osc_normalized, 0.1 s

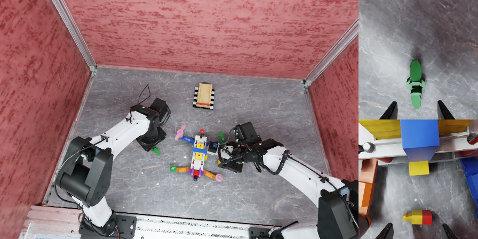R 268 -109 45, 8 42 -91, 98 -18 0, 51. L 310 180 51, 0 1 -100, 72 -69 0, 44. Camera 25 54 827, 47 3 -88, 8 -100 1

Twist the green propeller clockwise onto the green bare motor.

[-0.001, -0.001, -0.002, 0.000, 0.000, 0.000, -0.08, 0.000, 0.000, 0.000, 0.000, 0.000, 0.000, 0.11]
